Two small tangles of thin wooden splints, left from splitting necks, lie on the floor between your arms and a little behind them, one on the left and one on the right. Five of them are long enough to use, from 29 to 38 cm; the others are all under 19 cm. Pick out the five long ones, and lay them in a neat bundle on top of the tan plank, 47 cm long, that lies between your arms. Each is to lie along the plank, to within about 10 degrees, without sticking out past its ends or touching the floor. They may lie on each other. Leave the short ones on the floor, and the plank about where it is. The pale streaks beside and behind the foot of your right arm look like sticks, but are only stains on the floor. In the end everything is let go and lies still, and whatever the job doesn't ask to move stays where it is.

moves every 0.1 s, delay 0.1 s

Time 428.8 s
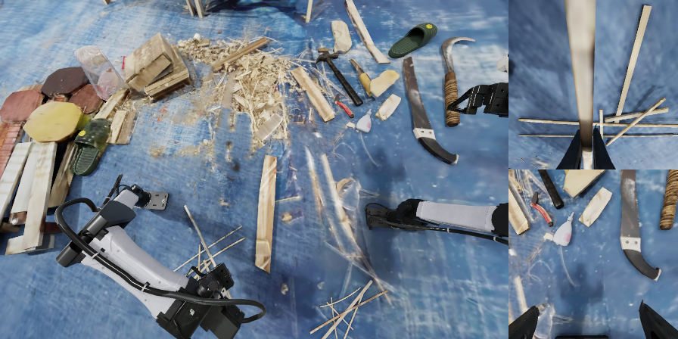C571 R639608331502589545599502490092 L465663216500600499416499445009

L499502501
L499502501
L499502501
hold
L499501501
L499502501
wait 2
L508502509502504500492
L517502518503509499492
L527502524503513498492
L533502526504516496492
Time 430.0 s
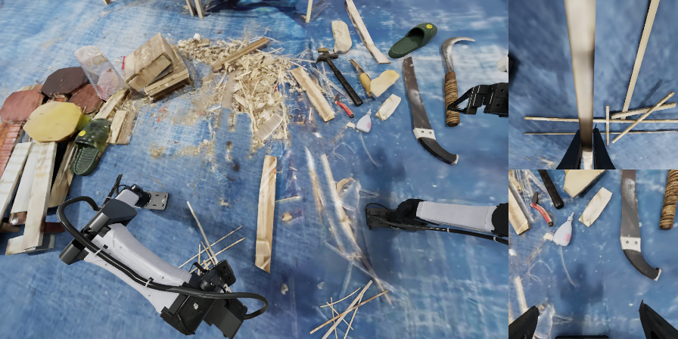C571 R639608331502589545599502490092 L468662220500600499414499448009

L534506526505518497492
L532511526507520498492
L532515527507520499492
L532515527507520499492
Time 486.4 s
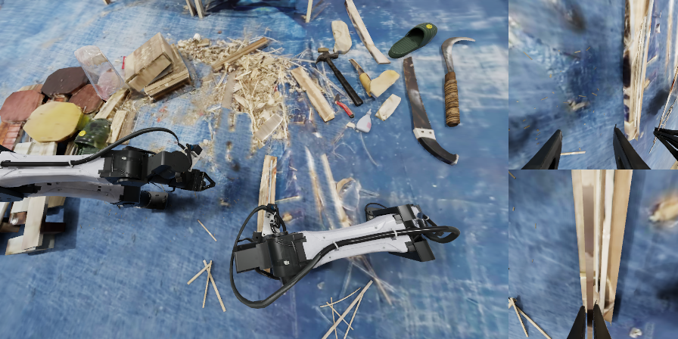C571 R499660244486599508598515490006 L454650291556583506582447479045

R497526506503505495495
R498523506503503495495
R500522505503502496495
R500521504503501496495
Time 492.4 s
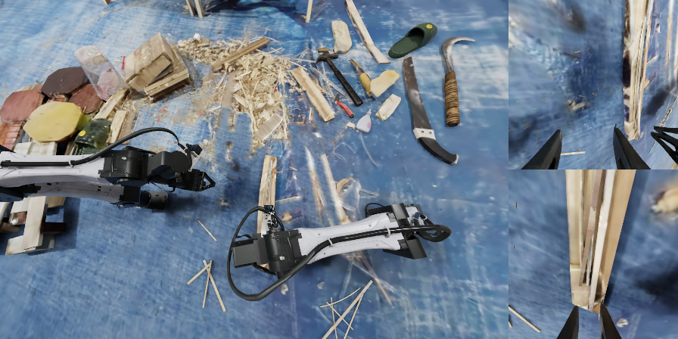C571 R503664238494600498600507507018 L454650291556583506582447479045

R521499472500471499500
R520495471500470500500
R520495471500470501500
R520497471500470500500
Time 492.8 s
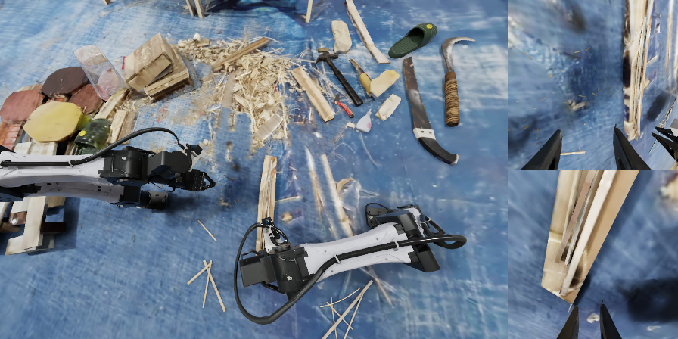C571 R509664231496600497595505532018 L454650291556583506582447479045

R521498471500470499500
R521498471500471499500
R523498472500471499505
R523497472499471499505
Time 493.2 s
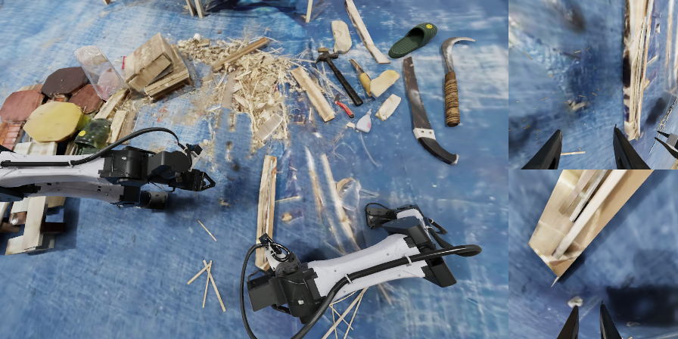C571 R514665221498600497581504558019 L454650291556583506582447479045

R522497472499470500500
R522497472499470500500
R522498472500470500500
R522498471500470500500
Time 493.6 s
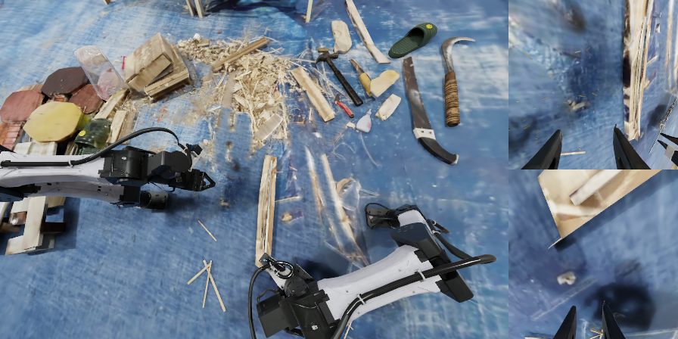C571 R521665212500600497561503579022 L454650291556583506582447479045

R522498472500471499500
R522498473500471499500
R521498474501471500500
R521499474501471500500
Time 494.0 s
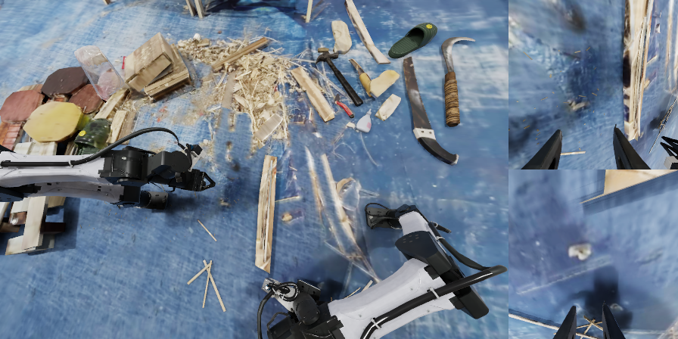C571 R527665203500600497536503593022 L454650291556583506582447479045

R521499473501470500500
R520499474501471500500
R519499474501471500500
R518500474502471500500
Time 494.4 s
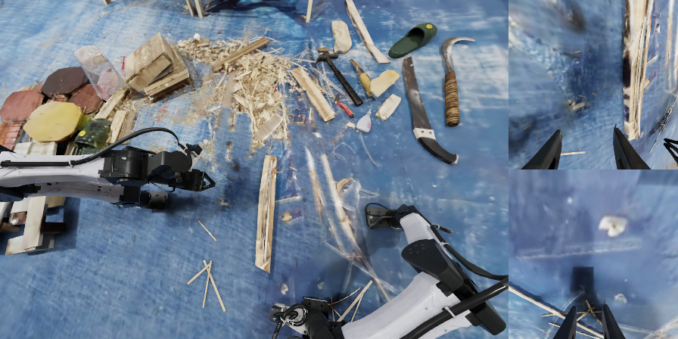C571 R534664194501600498507502600022 L454650291556583506582447479045

R518503474502471500505
R517508473503471500505
R518513474504471499500
R518515475504471499500
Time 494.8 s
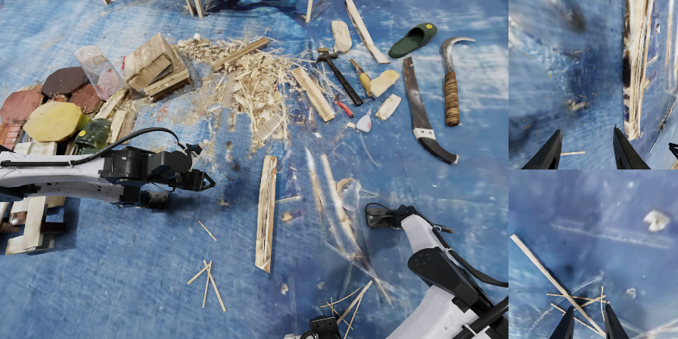C571 R540661184500600497478503598026 L454650291556583506582447479045

R512514484503479499500
R510515487503481499500
R509515487503482499500
R509517487503483499500
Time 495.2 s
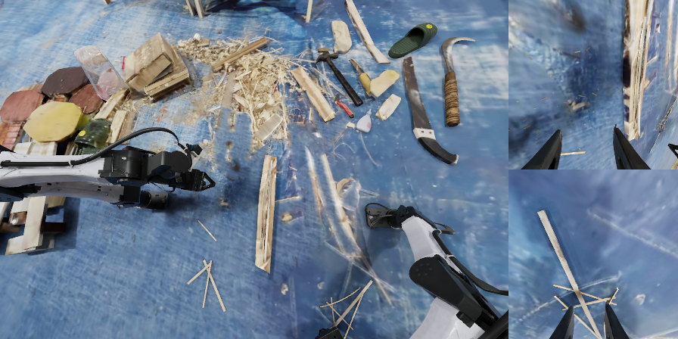C571 R544663178500600498457502590026 L454650291556583506582447479045

R510516488503486499500
R509515491503488499500
R506515492502490499500
R505515492502491499500
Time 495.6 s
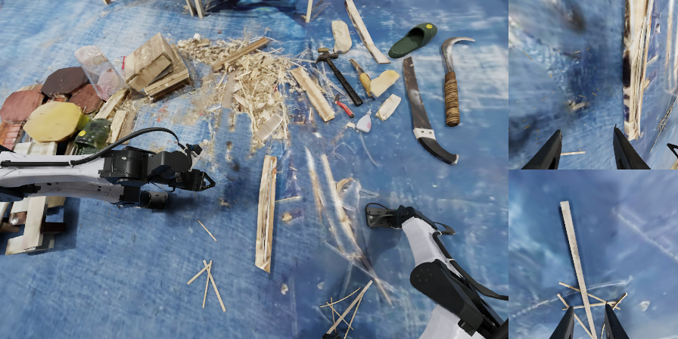C571 R547665175500600499445501584026 L454650291556583506582447479045

R505516492502491499500
R505516491502491499500
R505515490502491499500
R503514492501493499500
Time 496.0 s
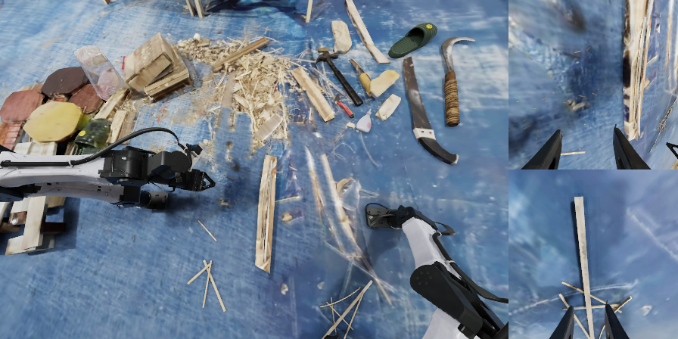C571 R549666174501600500439501579026 L454650291556583506582447479045

R502513495501495499500
R502512497502497499500
R502512497
R501512497
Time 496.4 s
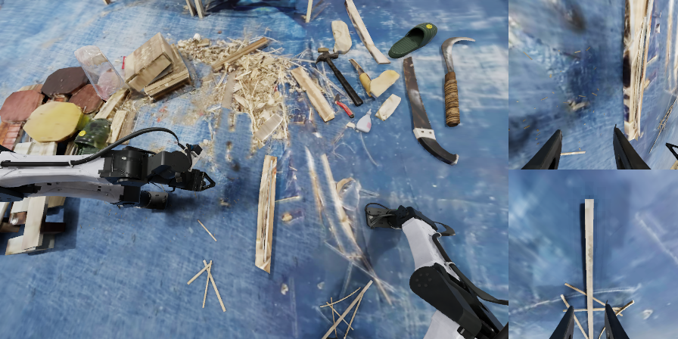C571 R549667172501600500436501577026 L454650291556583506582447479045

R502512498
R502510499
R501505499
R500502499
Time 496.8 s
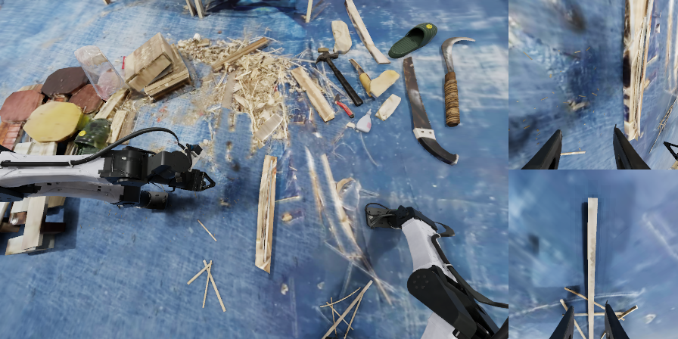C571 R549669172502600501435500576026 L454650291556583506582447479045

hold
hold
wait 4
R500509502
R500516503
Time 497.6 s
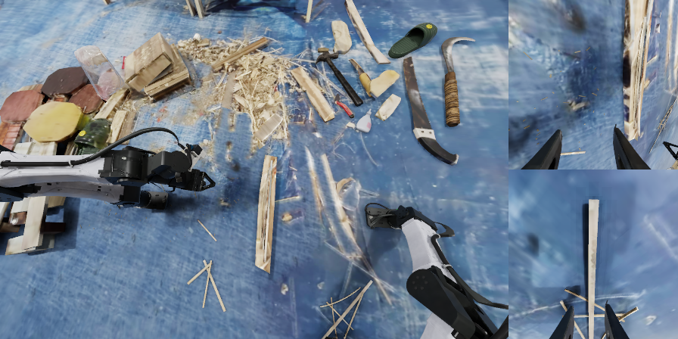C571 R549669171501600501435500576026 L454650291556583506582447479045

R501519505
R504518508
R503516507
R503516507
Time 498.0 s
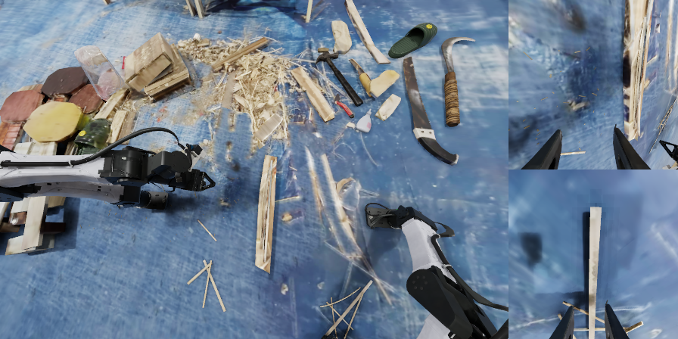C571 R549674171500600500435500576026 L454650291556583506582447479045

R503514507
R502511507
R503512507
R503513507
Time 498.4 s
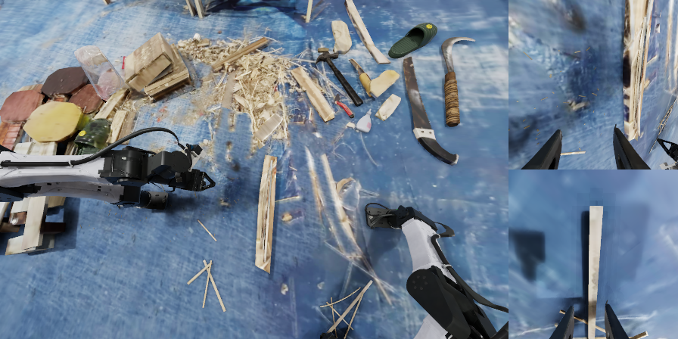C571 R549677171500600500435500576026 L454650291556583506582447479045

R503515507
R503513508
R503510507
R503508507
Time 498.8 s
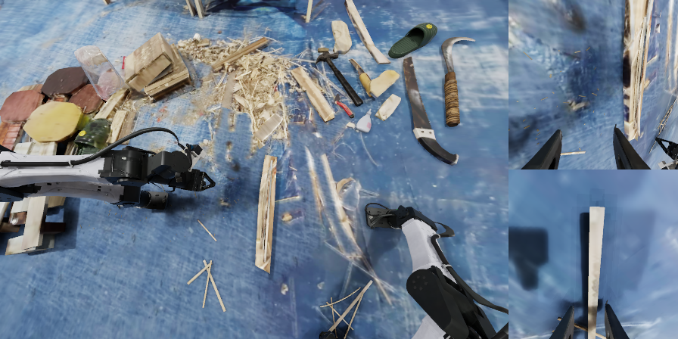C571 R549678171500600500435500576026 L454650291556583506582447479045

R503508507
R503508507
R503508507
R502505506
R500502503
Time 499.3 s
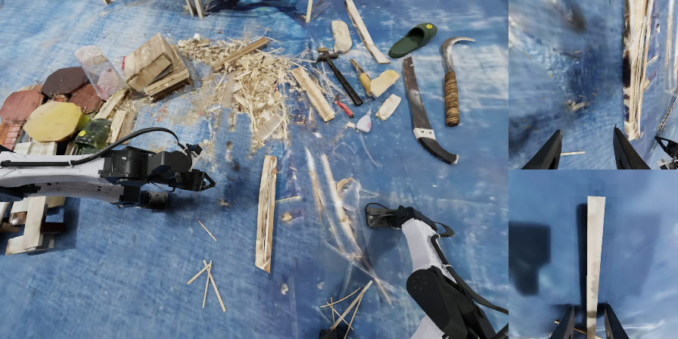C571 R549680172501600501435500576026 L454650291556583506582447479045

R500501502
R501501502
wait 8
R501501501500501500473
R501501501500501500473
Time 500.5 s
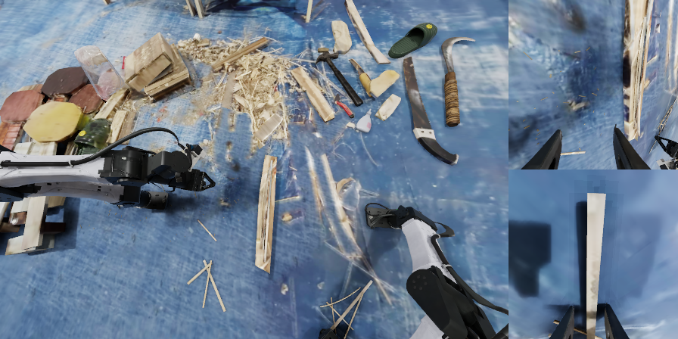C571 R549680172501600501434500575017 L454650291556583506582447479045

R502501501500501499492
R502501501500501499492
R502501501500501499492
R499491497498501501492
R496481493496501502492
R494473492496501503492
R493465491495501503492
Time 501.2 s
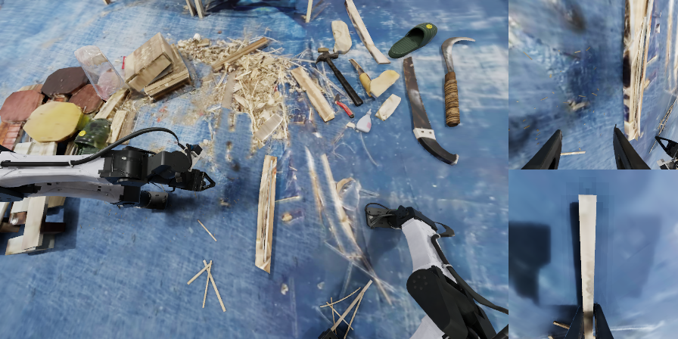C571 R549680172501600501434500575009 L454650291556583506582447479045

R495465494494501504492
R498470500495501503492
R505474510497501502492
R508475516497501502492
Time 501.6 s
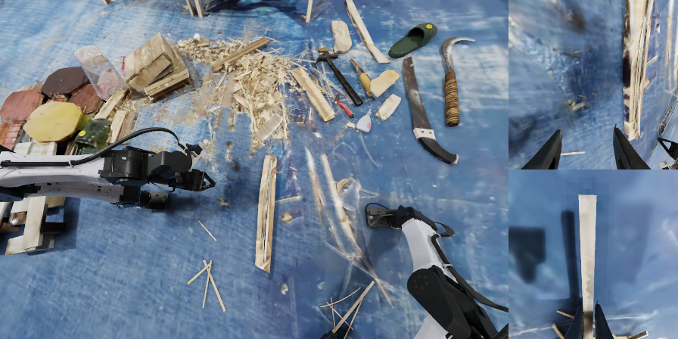C571 R550677173501600502434499575009 L454650291556583506582447479045

R504475512496501503492
R501472509496501503492
R500472508496501502492
R499473507497501502492
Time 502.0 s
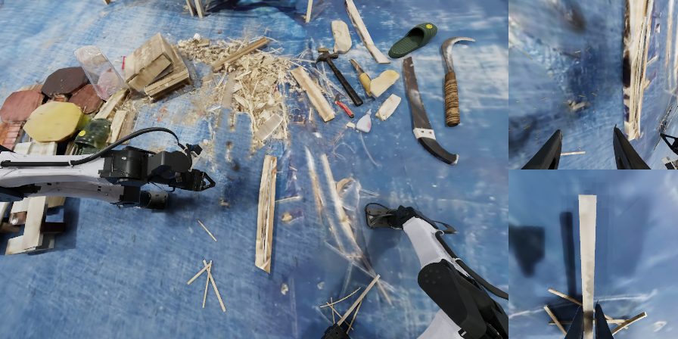C571 R554676178503600504434499575009 L454650291556583506582447479045

R499467506497501502492
R500461506497501502492
R498463503496501503492
R494466498494501504492
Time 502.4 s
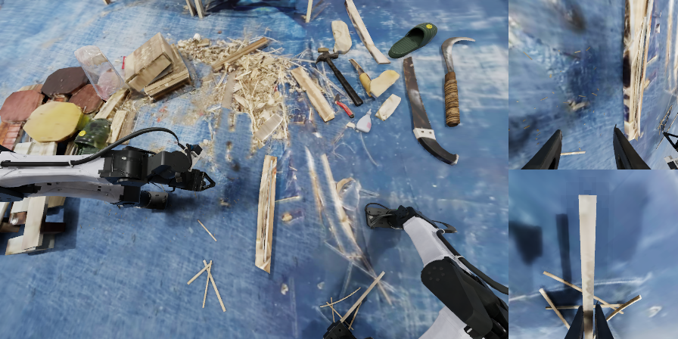C571 R555673181505600506434499575009 L454650291556583506582447479045

R492471496494501504492
R493473496494501504492
R492473495494501504492
R492473494494501504492
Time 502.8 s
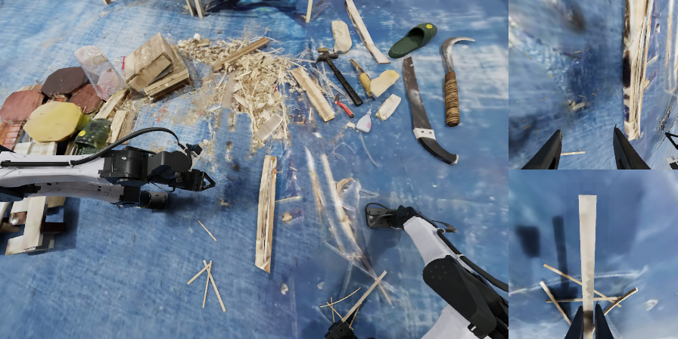C571 R556671182505600506434499575009 L454650291556583506582447479045

R493476494494501504492
R496484496496500503492
R500494498
hold
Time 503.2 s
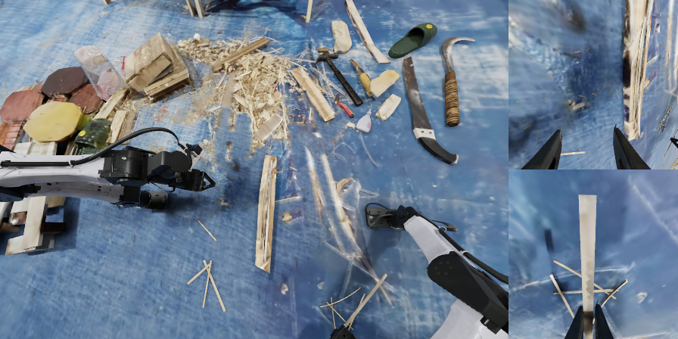C571 R553665180500600501435500576009 L454650291556583506582447479045

R501503500
R501503500
R501503500
R501503500
R501503500
R501503500
R501503500
R501503500
R501503500
R494502511501497499492
R486502522501494499492
R480501532501491499492
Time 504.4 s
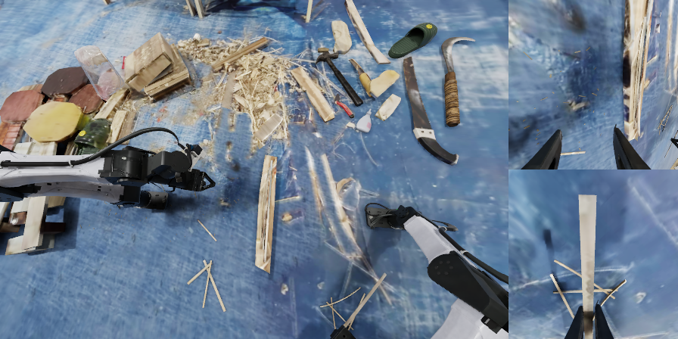C571 R552664181500600501434500575009 L454650291556583506582447479045

R478501539502489499492
R480498539502487500492
R480494537501486501492
R480492537501486502492
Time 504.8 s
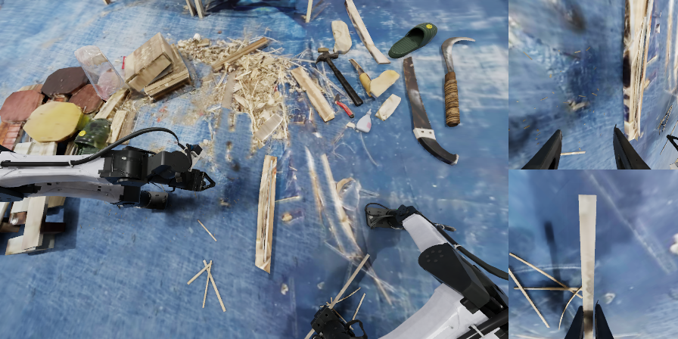C571 R545666192503600503428500569009 L454650291556583506582447479045

R478492538501486502492
R478494539502485502492
R478495539502485502492
R479494539502485502492
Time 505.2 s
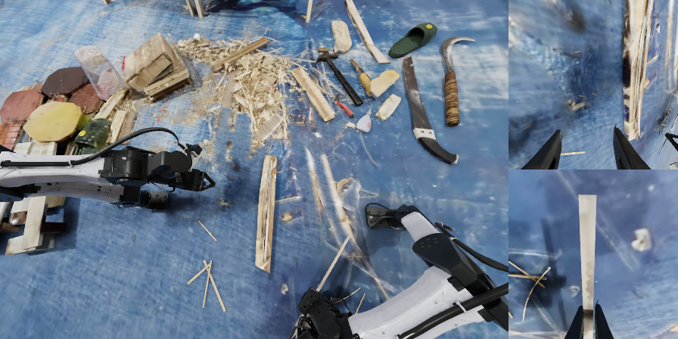C571 R537665203502600503420500561009 L454650291556583506582447479045

R479494539502485502492
R479493539502485502492
R478493538502485502492
R476492537502485502492
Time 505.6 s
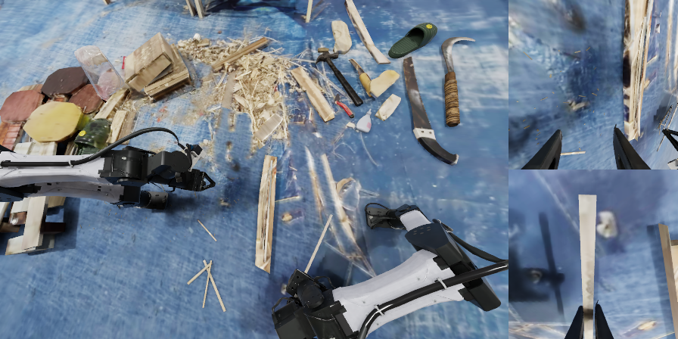C571 R530665216502600504414500550009 L454650291556583506582447479045

R474492536501485503492
R474496536502485502492
R476500537503485501492
R476503537503486500492
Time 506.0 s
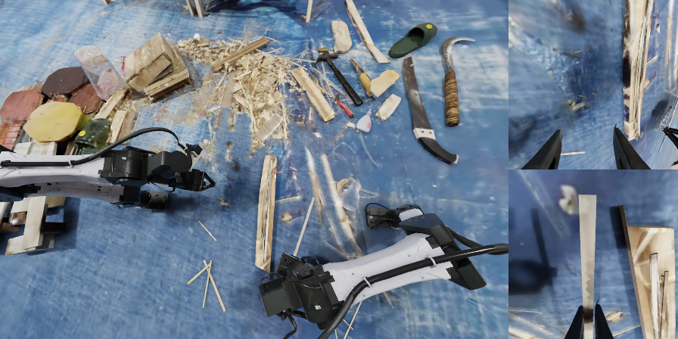C571 R521661227497600503408496540009 L454650291556583506582447479045

R477507537503486499492
R477507537503486498492
R478507537503485498492
R477506537503485499492
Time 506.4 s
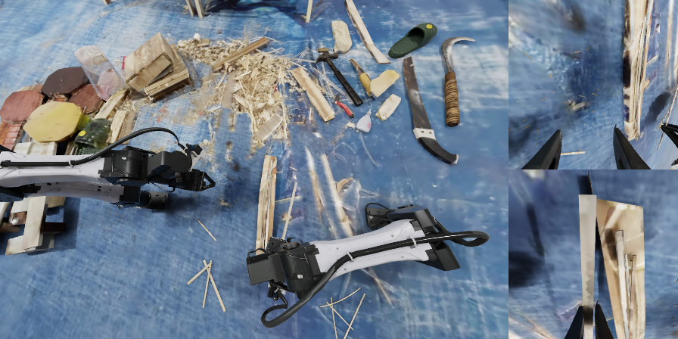C571 R513660239496600504404495528009 L454650291556583506582447479045

R478506536503486499492
R485507525503489499492
R487512521502490498492
R489515519502491497492
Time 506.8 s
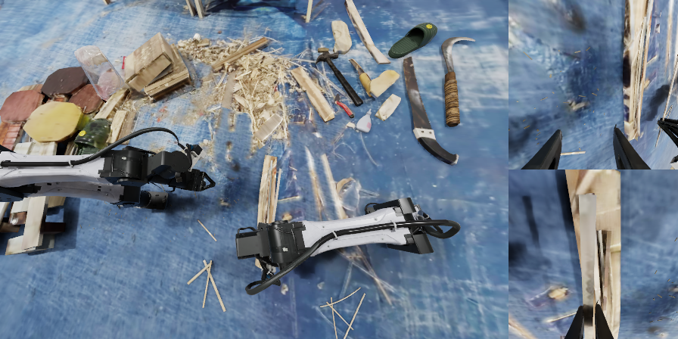C571 R506660249494600505402493517009 L454650291556583506582447479045

R491515515502493497492
R495519513501496496492
R497520508501497495492
R498521506501498495492
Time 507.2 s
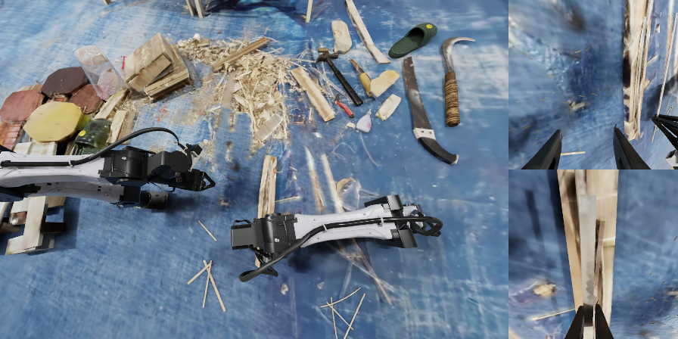C571 R503663253495600505401495511009 L454650291556583506582447479045

R499519506501499496492
R500517506501500496492
R500516505500500496492
R500518504500500496492
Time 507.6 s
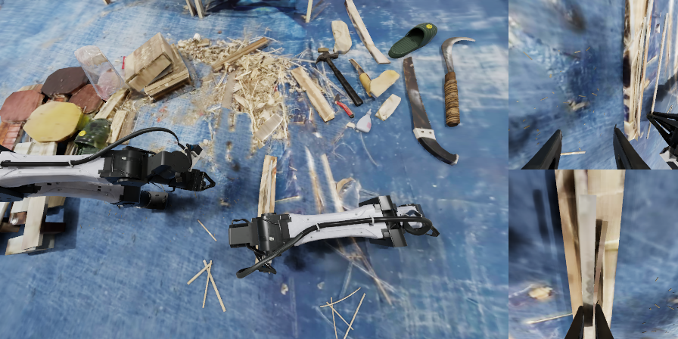C571 R503666253497600506400497509009 L454650291556583506582447479045

R501519504501501496492
R501518503500501496492
R501515503500501496492
R501513503500501497492
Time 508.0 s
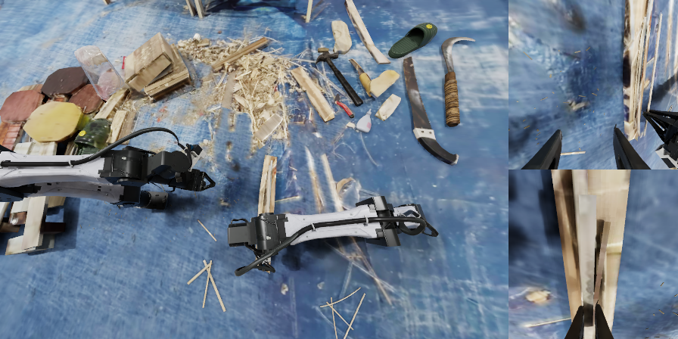C571 R503669254500600506400499509009 L454650291556583506582447479045

R501511503
R501509503
R501509503
R501509503
R501508503
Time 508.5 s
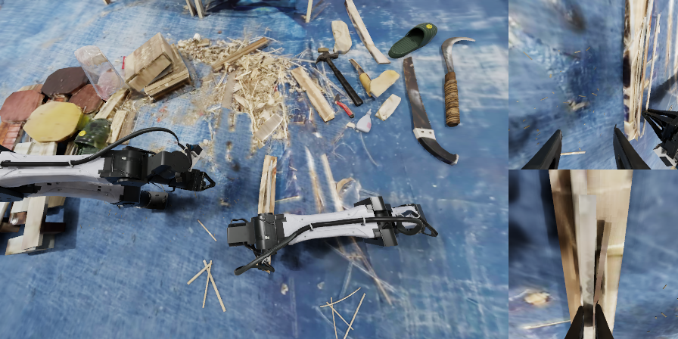C571 R503670254501600506400500509009 L454650291556583506582447479045

R501506501
R500503500
hold
hold
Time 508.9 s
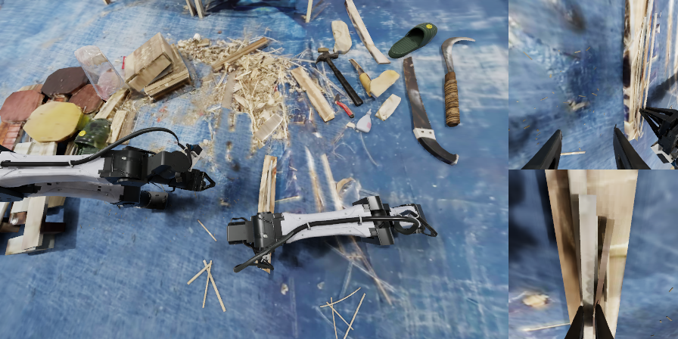C571 R503671255502600506400501510009 L454650291556583506582447479045

hold
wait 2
R500499500500500500514
R500499500500500500513
R495487499500500504510
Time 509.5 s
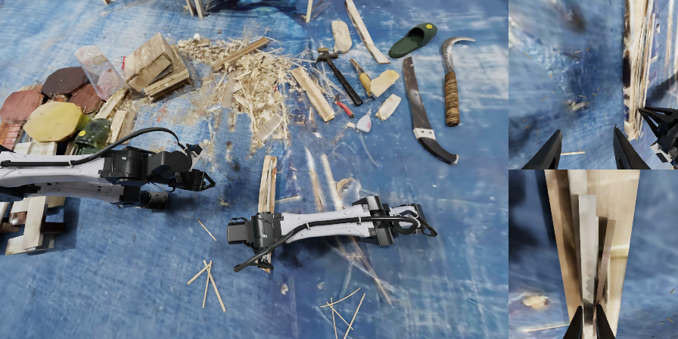C571 R503671255502600506400502510015 L454650291556583506582447479045

R491475499500499508500
R495464499500499510500
R502455499500499511500
R517452499499499510506
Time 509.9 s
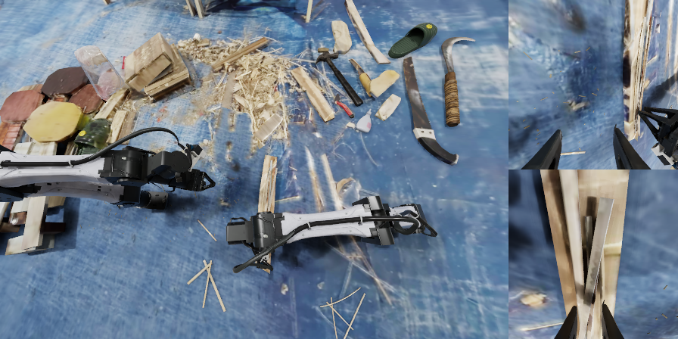C571 R502669255499600506400499510020 L454650291556583506582447479045

R529456498499499508506
R536462497498499507508
R536466496497499506506
R536466495497499507508
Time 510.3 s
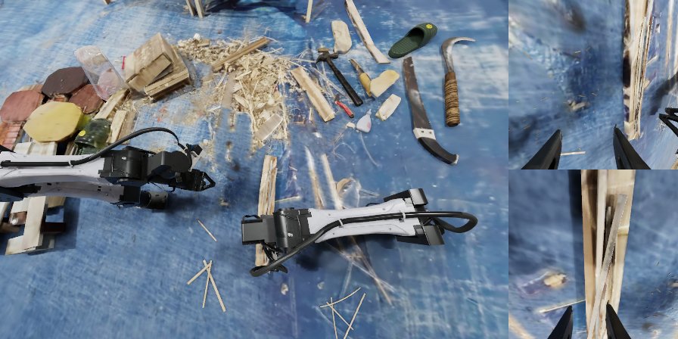C571 R510659255492600505401492510029 L454650291556583506582447479045

R534463494496500509505
R534462494496500509507
R534461494496500510506
R532465494496500509507
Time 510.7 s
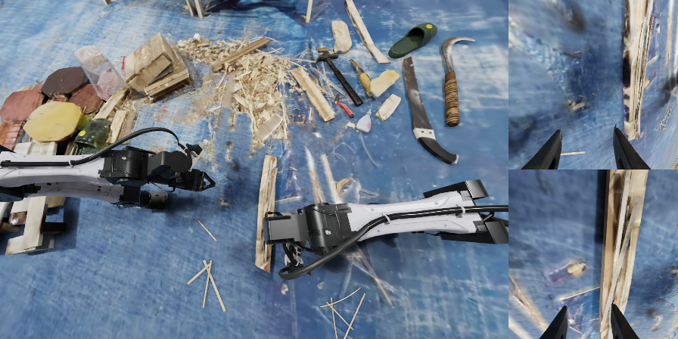C571 R521649255486599501402486510039 L454650291556583506582447479045

R531469495497501508505
R521479495497501506500
R513488495498501504500
R507495495
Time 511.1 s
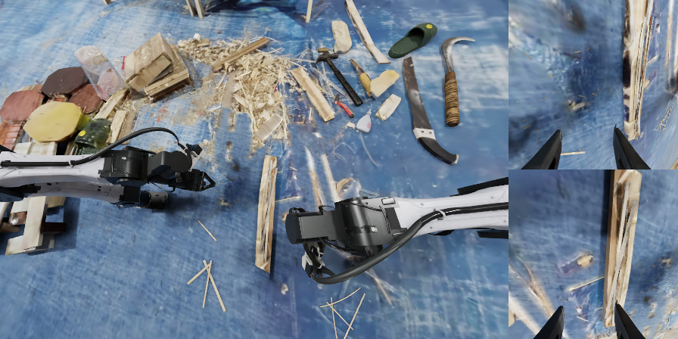C571 R528640254478598499403479510044 L454650291556583506582447479045

R506498496
R506496496
R506496496
R505495496
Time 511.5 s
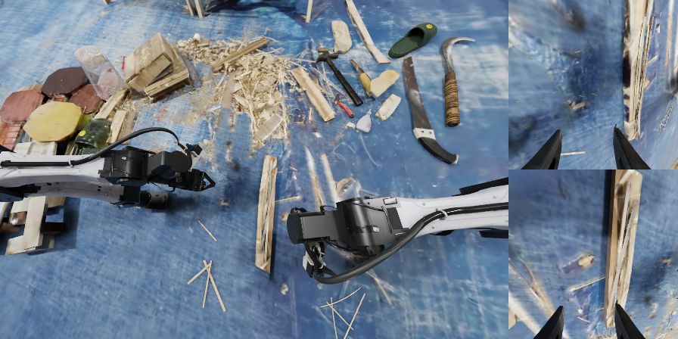C571 R528641254479598499403479511044 L454650291556583506582447479045

R503495497
R501497499
hold
hold
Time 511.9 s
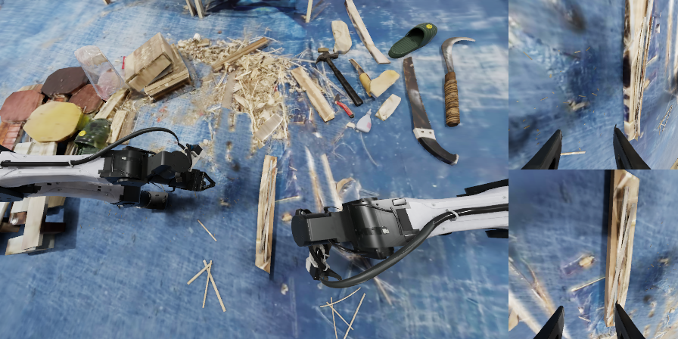C571 R529640253477597498403477511044 L454650291556583506582447479045

hold
hold
hold
hold
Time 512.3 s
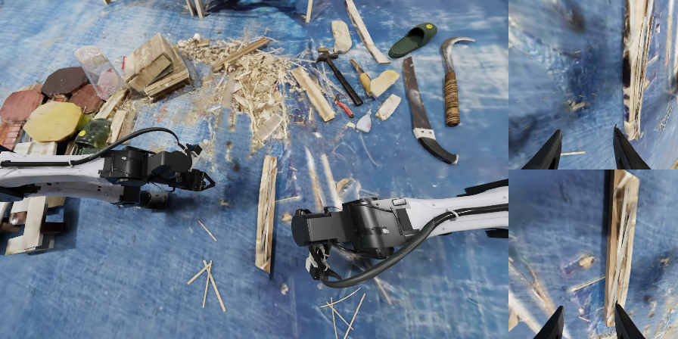C571 R529640253477597498403477511044 L454650291556583506582447479045

hold
hold
hold
hold
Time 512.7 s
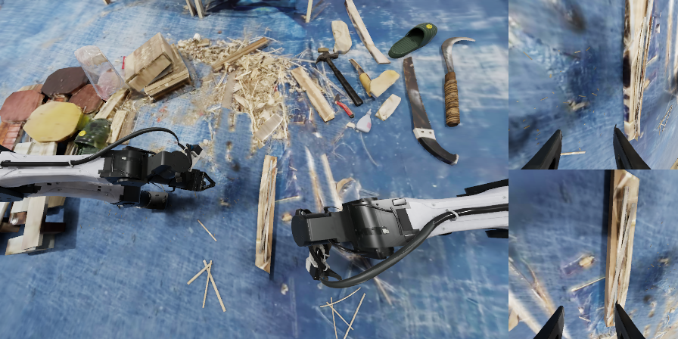C571 R529640253477597498403477511044 L454650291556583506582447479045

hold
hold
hold
hold
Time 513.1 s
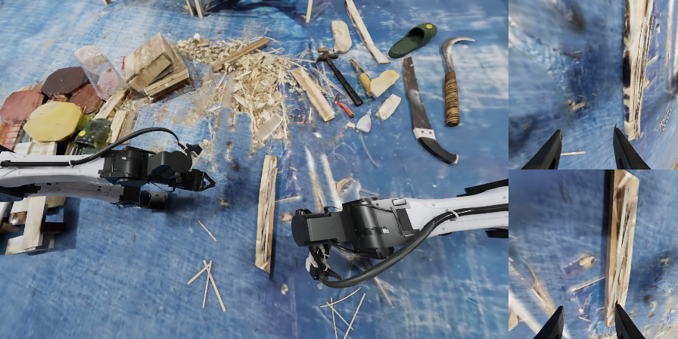C571 R529640253477597498403477511044 L454650291556583506582447479045

done
